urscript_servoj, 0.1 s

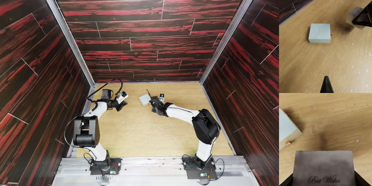R joints 40 108 72 -27 30 44, 386 -89 81, 62 -13 -77, -21 -98 0, 78. L joints -1 97 64 -23 45 46, 397 183 134, 38 -71 -59, -88 -48 1, 0. Camera -112 61 892, 63 1 -78, -1 -100 -3
servoj([0.6929, 1.8812, 1.2573, -0.4709, 0.5210, 0.7710]) # right
rq_move(44) # right
servoj([-0.0149, 1.6983, 1.1108, -0.3990, 0.7858, 0.8089]) # left
rq_move(255) # left

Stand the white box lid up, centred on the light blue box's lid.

servoj([0.6517, 1.9103, 1.3686, -0.4818, 0.3697, 0.5156]) # right
rq_move(49) # right
